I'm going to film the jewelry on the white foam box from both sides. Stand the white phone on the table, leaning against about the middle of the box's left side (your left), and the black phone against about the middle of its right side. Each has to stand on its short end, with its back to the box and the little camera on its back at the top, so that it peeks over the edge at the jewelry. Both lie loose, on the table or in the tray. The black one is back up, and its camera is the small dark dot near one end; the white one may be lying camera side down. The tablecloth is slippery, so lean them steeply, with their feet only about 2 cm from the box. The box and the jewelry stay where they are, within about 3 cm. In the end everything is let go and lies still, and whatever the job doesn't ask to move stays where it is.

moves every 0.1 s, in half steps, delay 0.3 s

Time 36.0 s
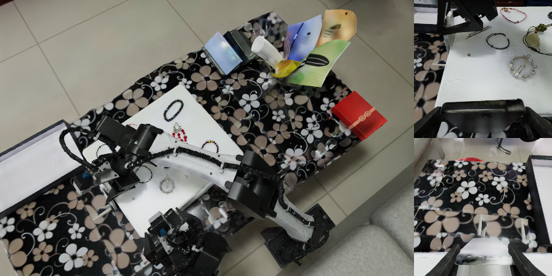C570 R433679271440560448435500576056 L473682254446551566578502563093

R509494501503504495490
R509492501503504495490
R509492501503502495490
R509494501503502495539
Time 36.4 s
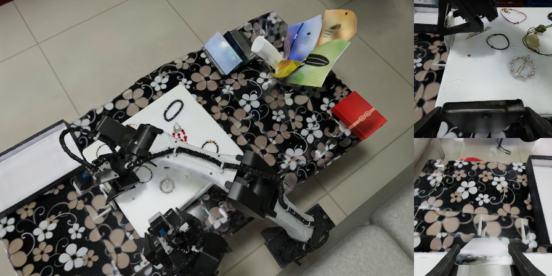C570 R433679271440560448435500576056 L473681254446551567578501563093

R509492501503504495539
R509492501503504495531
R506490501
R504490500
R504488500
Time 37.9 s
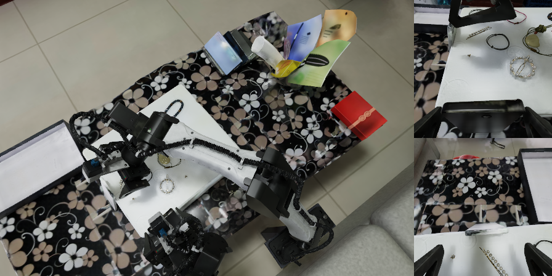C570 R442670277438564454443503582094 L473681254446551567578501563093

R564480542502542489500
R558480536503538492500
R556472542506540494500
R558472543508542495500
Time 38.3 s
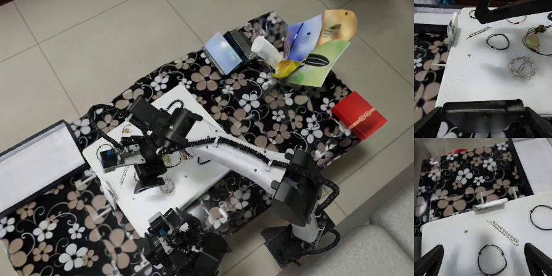C570 R454669280438569462457511590094 L473681254446551567578501563093

R556480539506540494500
R563478543506540494500
R565478547506542494500
R569482545506542494500
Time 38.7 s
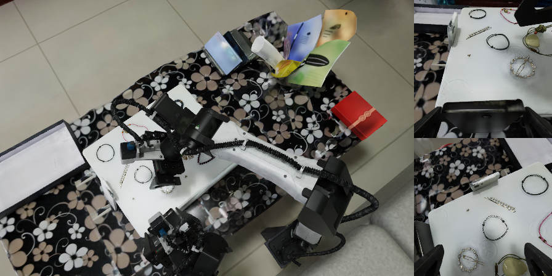C570 R466667284437573473474513596094 L473681254446551567578501563093

R573482545504540493500
R577482543505540491500
R583484544504540490500
R565492528502530489500
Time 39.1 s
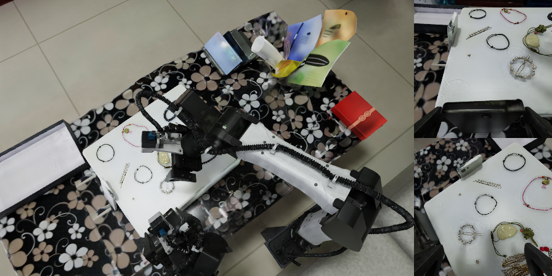C570 R477664289436575485491513599094 L473681254446551567578501563093

R569496526498530487500 L498500499494500494500
R573498526498530485500 L498498499489500491500
R591500531498536485500 L498498496484500488500
R572498524498528487500 L495504492485500491500
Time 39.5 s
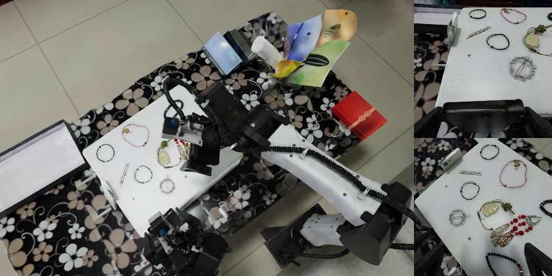C570 R488661295436576496507511599094 L473681254446551567578501563093

R574498520498530487500 L493512489480500490500
R578500522498530485500 L494516487477500488500
R594502527496536483500 L493512489475500487500
R600500529497540482500 L495514490473502486500
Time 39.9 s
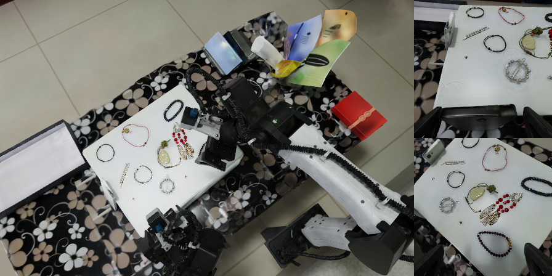C570 R498660299439579504521511597094 L473679255449556565578498562093

R600502524495542481500 L496520488471502487500
R591504521495538481500 L497524486471502487500
R592506519495540481500 L498528487466504486500
R595506521495542481500 L498530485465504485500
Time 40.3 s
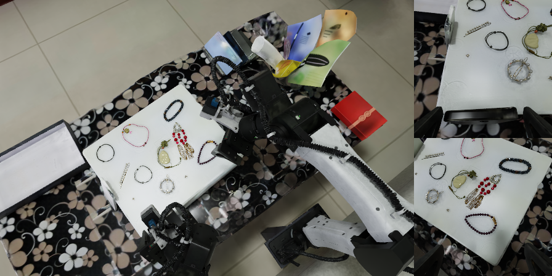C570 R511658304444582513536510593094 L472678255453564561577496563093

R586504518496538483500 L500530486467504489500
R587502519496540483500 L500530486467506489500
R589500520494540482500 L502530485463508487500
R581500517496538483500 L500528486468506487500
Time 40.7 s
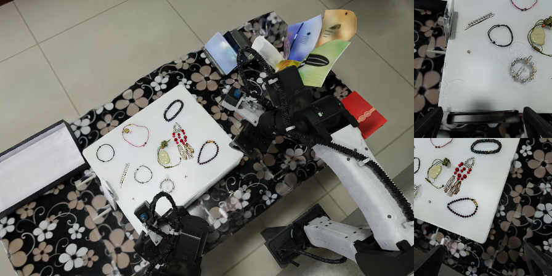C570 R524658308453586521553509584094 L471678255459573554576495565093

R584492519499536483500 L501526487468508487500
R582482520502534485500 L502528485468508487500
R582478523504534486500 L501528487470508488500
R566474519506528487500 L504526486473508490500
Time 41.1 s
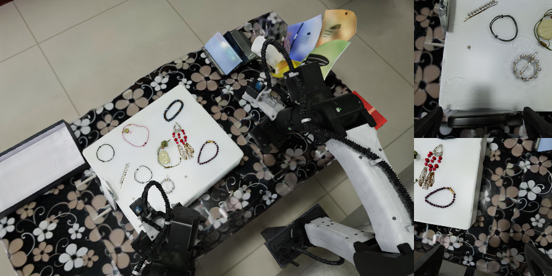C570 R536659311462589525568508573094 L471678255465581547576496565093

R554472515506520490500 L505526484477508495500
R546474512505516491500 L504524486480506497500
R544474513505512491500 L501522487484506499500
R538478512505510491500 L500520488486504500500
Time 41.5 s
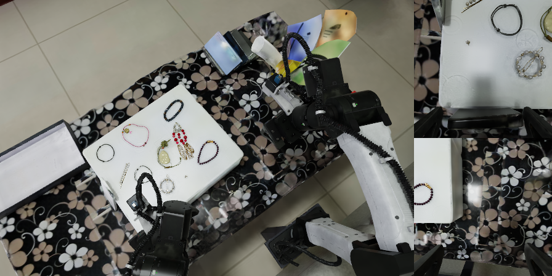C570 R546659314470591529577505563094 L471679255470586541576496564093

R531480510505506491500 L499520490487504502500
R530484509504506493500 L498518492488504500500
R530482509504506493500 L498518492488504500500
R529482511504506493500 L498518492488504500500
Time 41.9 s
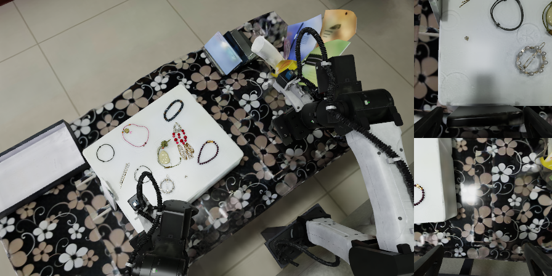C570 R551657315473591531581504559094 L471680254471587539577497564093

R526482511504504493500 L498518492487504502500
R520486510504502493500 L498518492487504502500
R514488508503502495500 L498516492490504501500
R509490508 L500512493493502500500
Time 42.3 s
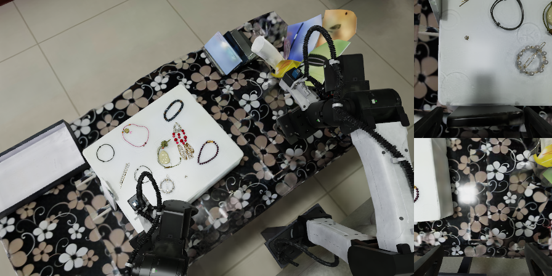C570 R555656315474591532582503557094 L471680254472588539577497564093

R507490507 L499512494493502500500
R507490507 L499512494493502500500
R507490507 L499512494493502500500
R507490507 L499512494493502500500
